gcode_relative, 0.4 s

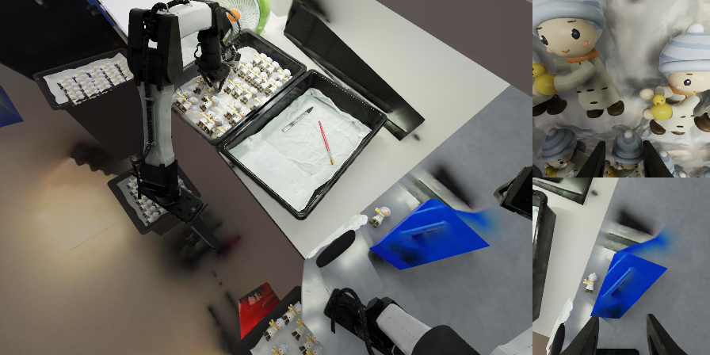R 272 -352 314, 46 1 -89, 0 -100 -1, 43. L 386 430 58, -11 3 -99, -18 -98 -1, 34. Camera -84 -76 715, 37 23 -90, 53 -85 0

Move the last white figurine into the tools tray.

T1 G91 G1 X0.0 Y0.0 Z0.0 A0.0 B0.0 C0.0 S42.1
T2 G91 G1 X-9.5 Y-4.5 Z16.6 A-0.8 B2.5 C0.1 S33.4
